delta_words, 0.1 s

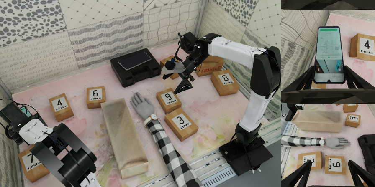R 132 721 622, -64 71 -31, -42 1 91, 91. L -453 788 444, -43 77 48, 74 -1 67, 74. Camera 909, 0 78 62, 100 0 0

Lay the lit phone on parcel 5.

R right 0 tipaway 0 open 1 L up 11 away 1 tipaway 1 cw 1 tipleft 2 close 40
